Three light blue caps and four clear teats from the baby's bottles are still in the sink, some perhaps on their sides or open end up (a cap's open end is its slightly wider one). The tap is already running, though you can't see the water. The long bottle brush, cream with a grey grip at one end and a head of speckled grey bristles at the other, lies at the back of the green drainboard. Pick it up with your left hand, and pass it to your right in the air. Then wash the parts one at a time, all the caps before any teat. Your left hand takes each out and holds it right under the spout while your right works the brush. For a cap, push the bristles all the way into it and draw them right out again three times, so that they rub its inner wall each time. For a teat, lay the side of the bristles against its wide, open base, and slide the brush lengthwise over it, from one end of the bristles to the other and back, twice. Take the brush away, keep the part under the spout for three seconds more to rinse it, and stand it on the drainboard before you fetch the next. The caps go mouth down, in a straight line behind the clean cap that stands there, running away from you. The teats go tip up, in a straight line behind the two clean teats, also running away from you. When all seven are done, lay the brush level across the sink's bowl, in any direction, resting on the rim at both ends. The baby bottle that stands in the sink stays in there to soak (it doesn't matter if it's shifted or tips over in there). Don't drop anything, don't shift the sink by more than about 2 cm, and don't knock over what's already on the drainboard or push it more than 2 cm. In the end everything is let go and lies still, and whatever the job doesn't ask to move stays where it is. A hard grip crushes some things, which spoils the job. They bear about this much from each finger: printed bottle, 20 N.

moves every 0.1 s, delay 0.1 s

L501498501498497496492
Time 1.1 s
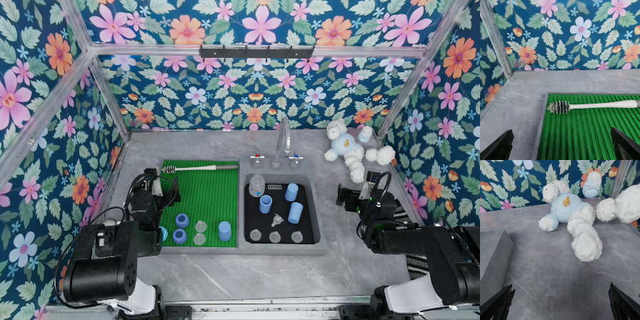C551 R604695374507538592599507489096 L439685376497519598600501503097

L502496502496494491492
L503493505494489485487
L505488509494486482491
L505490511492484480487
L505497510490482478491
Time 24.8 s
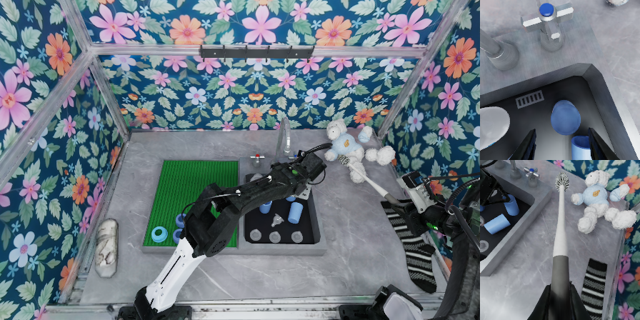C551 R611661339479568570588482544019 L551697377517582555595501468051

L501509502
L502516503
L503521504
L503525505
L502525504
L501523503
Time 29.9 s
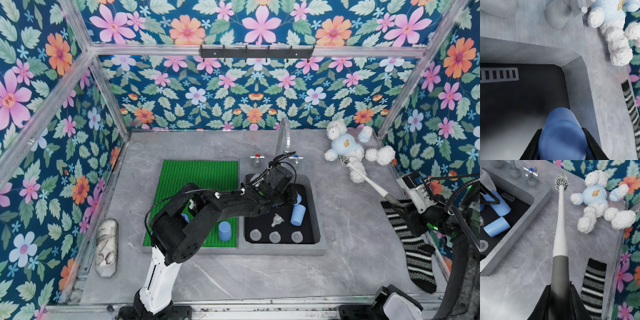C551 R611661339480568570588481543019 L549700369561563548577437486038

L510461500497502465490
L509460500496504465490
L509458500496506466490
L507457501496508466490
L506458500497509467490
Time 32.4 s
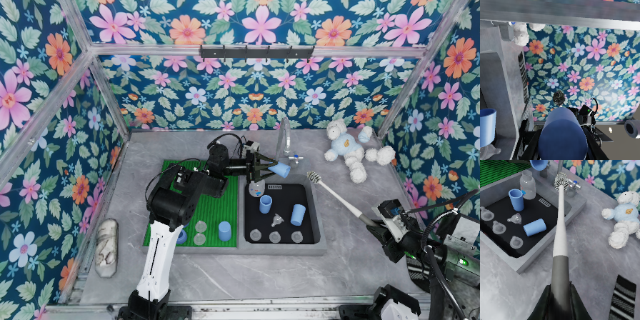C551 R592668327463560571578479559019 L535676380600495498495400507038

R484501494500495506490
R484501494500495505490 L501498500
R486499495500496505490
R490498497500497505490
R493498498500499504490
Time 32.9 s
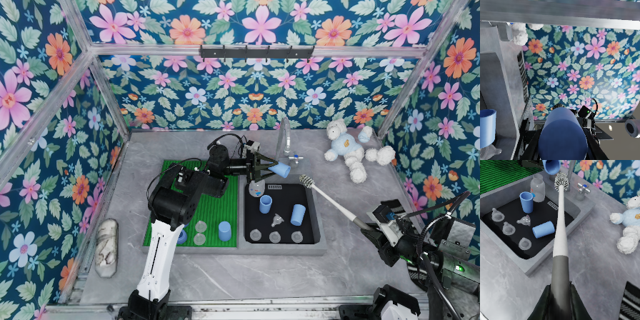C551 R588669325459559569576481562019 L535676381600494497494400506038

R494498499500499504490
R495498499500499503490
R495498499500498503490
R495498499500498503490
R496498499500498503490
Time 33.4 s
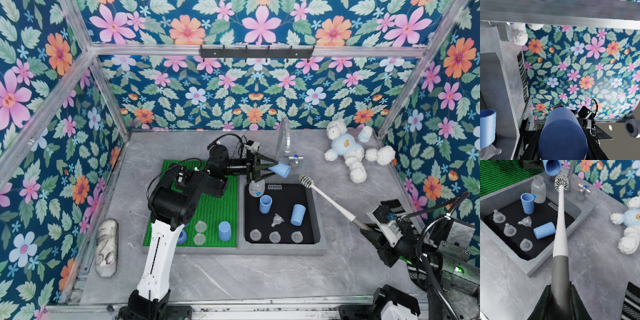C551 R588669325458559569576481562019 L535676381600494497494400506038

R497499499
R498499500
hold
hold
hold
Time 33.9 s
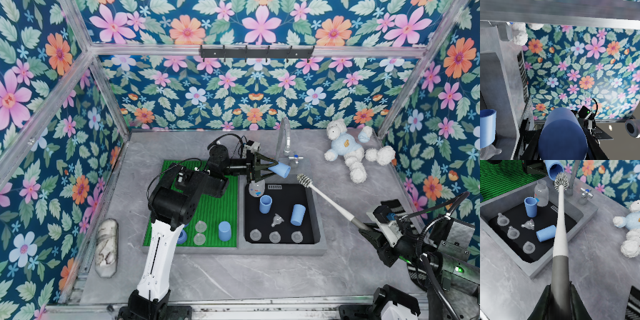C551 R587669325456558569576483563019 L535676380600494497494400506038

hold
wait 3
L501500497
L501499493
R507503501502500496490 L501500494
R514506501504499493490 L500500495
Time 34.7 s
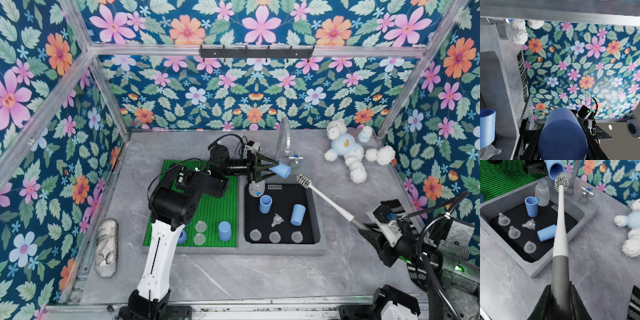C551 R587669325456558569576483563019 L536676379600494496494400507038

R517500499506498489490 L498498497
R513494496506496488490 L498498498
R506489494506494488490 L498497498
R496490494506494491490 L498496499
R490495495504495495490 L498494500
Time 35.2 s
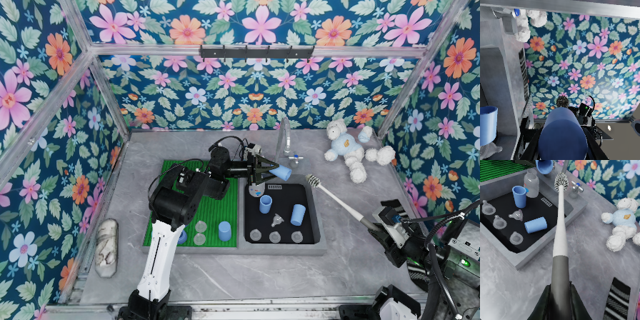C551 R593668325464559572574471561019 L535678379600495496495400508038

R487499495502497498490 L499492500
R489501497 L499492500
R494504499 L499492500
R497505500499504499490 L499493499
R500505501499505499490 L499497500
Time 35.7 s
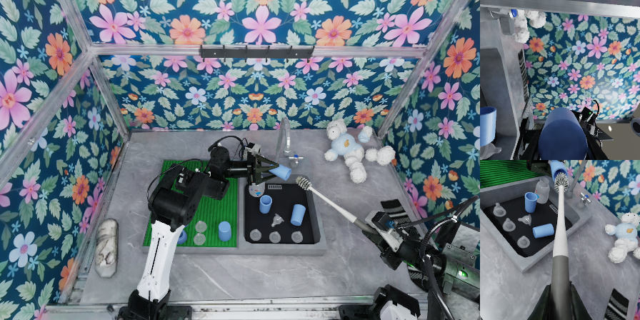C551 R587667323459557571568468566019 L535676379600494497494400507038

R503504502499506499490
R506504503499506499490
R507504503500505498490
R507504503500504498490
R506504502500504498490
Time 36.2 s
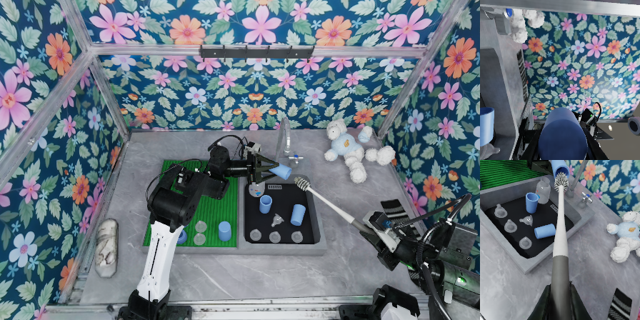C551 R586667323459558571569469565019 L535675379600494497494400506038

R506503502500503498490
R505502502501503498490
R503501501
R502501501
hold
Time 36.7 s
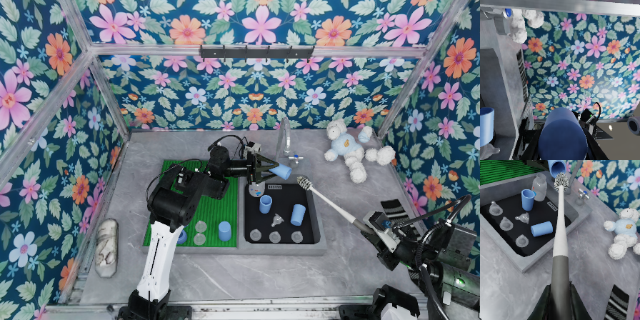C551 R588668323463558573571467562019 L535675379600494497494400506038

hold
hold
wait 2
R497503514500494501490
R495505529500488501490
R495505528500489501490
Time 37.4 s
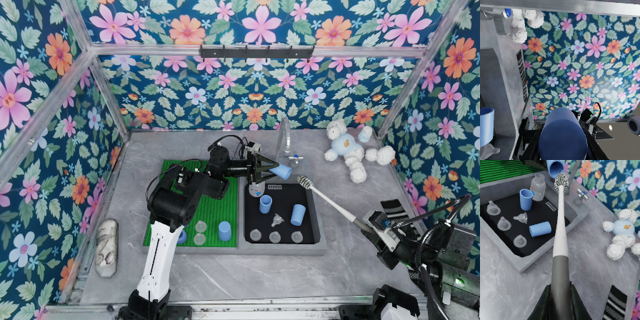C551 R587669326459558570568468566019 L535675379600494497494400506038

R493502533501488500490
R488498536505487499490
R489496530505489499490
R488497533505490499490
R485499531504488499490
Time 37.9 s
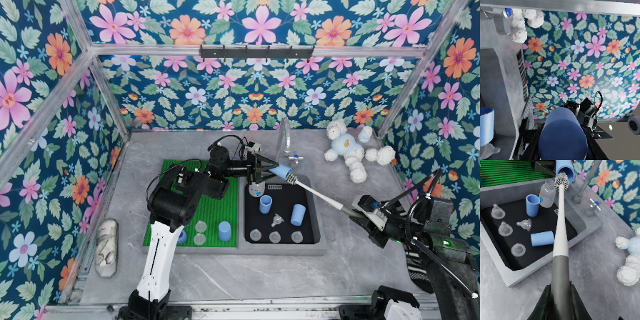C551 R584671338449558563558470575019 L535675379600494496494400506038

R484498533503488499490
R486497532502490499490
R493491524503494499490
R500489518502497499490
R508486508502501499490
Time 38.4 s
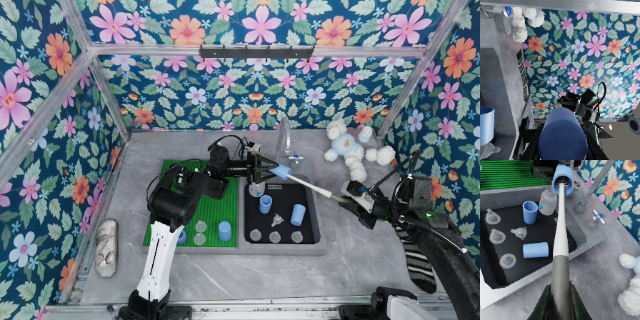C551 R580673349443559557551471581019 L535675379600494497494400506038

R512485501503504499490
R514486484503506499490
R516488471502509499490
R515493462501511499490 L500501498
R512497458500511499490 L500502498
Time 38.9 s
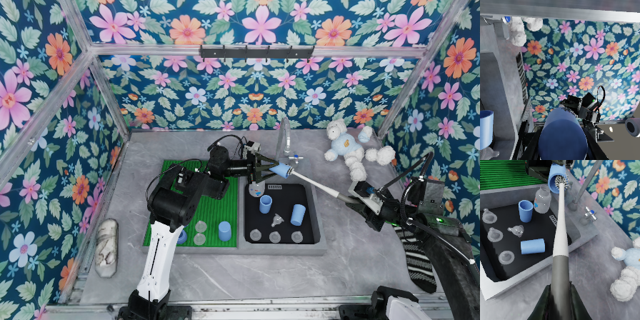C551 R585669343449558563558468575019 L535675379600493499493400505038

R508499467499508500490 L500502498
R505502467498509500490 L500502498
R503503464498509501490 L500502498
R501505468497508501490 L500502499
R499506474496506502490
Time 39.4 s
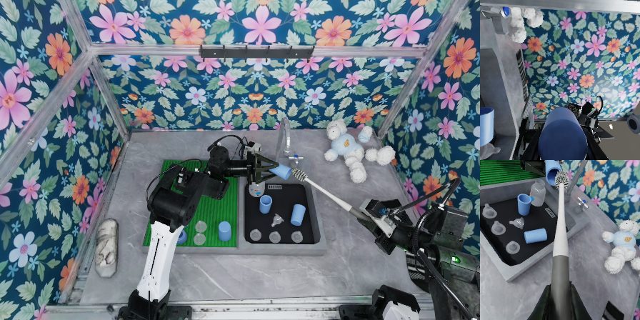C551 R588667330460555574567463564019 L535675378600494496494400505038

R494508495494498503490
R493508511495492502490
R489508527496488502490
R487507538499485500490
R490502531502488499490
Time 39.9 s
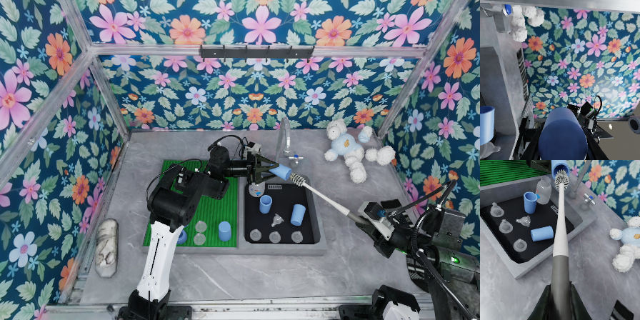C551 R585671333451559564561471573019 L535675378600494496494400506038

R489499532505490499490
R485497532505488499490
R483497533505488499490
R486496533503490499490
R493490525504494499490
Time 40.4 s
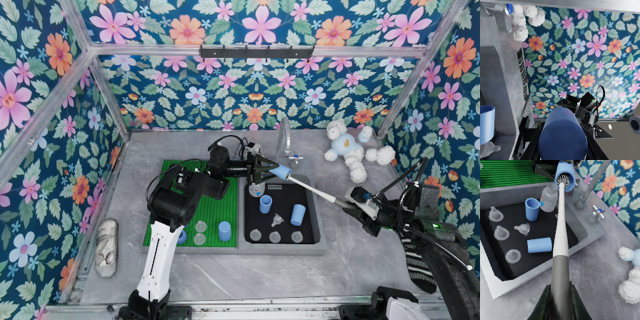C551 R580673346444559558552471580019 L535676378600495496495400507038

R500487519503497499490 L500498501
R507485509503501499490 L500498500
R512483502504503499490 L500498499
R514486485503506499490 L500498498
R515487471503508499490 L500498498
